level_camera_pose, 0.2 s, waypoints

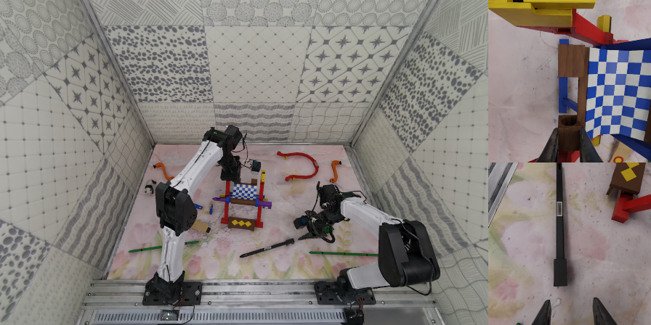R 223 817 312, -62 77 -13, -25 -4 97, 41. L -27 700 492, 27 96 3, -9 5 -99, 21. Camera 881, 0 77 64, 100 0 0
R556704328438577487475496597041 L493675373527596503491505401021

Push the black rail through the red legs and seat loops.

R557706325437576484474499597042 L493675373527596503491505401000
